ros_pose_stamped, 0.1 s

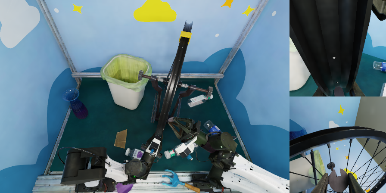R 166 -56 365, 43 84 33, 0 -36 93, 32. L 167 -8 224, 87 -46 17, -45 -89 -9, 30. Camera -101 86 870, 61 -4 -79, -3 -100 3
right_pose: {position: {x: 0.1659, y: -0.0555, z: 0.3648}, orientation: {x: 0.180, y: 0.552, z: 0.805, w: 0.123}}
right_gripper: {position: 0.0316}
left_pose: {position: {x: 0.1671, y: -0.0083, z: 0.2240}, orientation: {x: 0.619, y: -0.184, z: 0.749, w: 0.150}}
left_gripper: {position: 0.0303}

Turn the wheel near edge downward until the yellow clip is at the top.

right_pose: {position: {x: 0.1626, y: -0.0679, z: 0.3867}, orientation: {x: 0.193, y: 0.660, z: 0.717, w: 0.111}}
right_gripper: {position: 0.0274}
left_pose: {position: {x: 0.1662, y: -0.0060, z: 0.2200}, orientation: {x: 0.618, y: -0.197, z: 0.746, w: 0.148}}
left_gripper: {position: 0.0615}
